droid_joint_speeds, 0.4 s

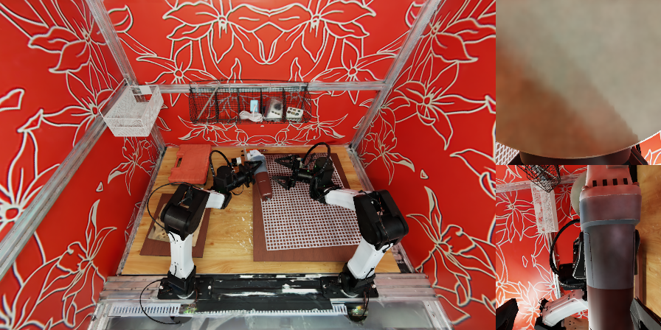R joints 16 102 53 49 -59 99, 389 -50 222, 28 96 -1, -14 3 -99, 95. L joints -24 113 54 60 34 -94, 437 16 178, 54 -84 1, 6 5 100, 58. Camera -136 63 872, 65 1 -76, 0 -100 -1

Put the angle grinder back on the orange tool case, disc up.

[-0.19, -0.17, -0.17, -0.03, -0.25, -0.38, 0.02, 0.17, -0.21, 0.03, -0.62, 0.18, 0.38, 0.82]
